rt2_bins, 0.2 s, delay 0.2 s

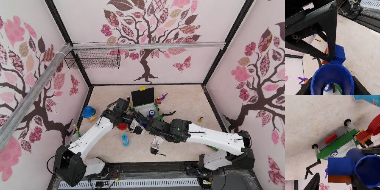R 170 -23 222, 51 19 -84, 25 90 36, 54. L 204 43 223, -5 -86 -52, -58 44 -68, 57. Camera -125 60 888, 64 -1 -77, -3 -100 -1

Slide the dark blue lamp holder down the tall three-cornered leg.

0 127 128 128 128 128 128 107 128 128 128 128 128 128 212
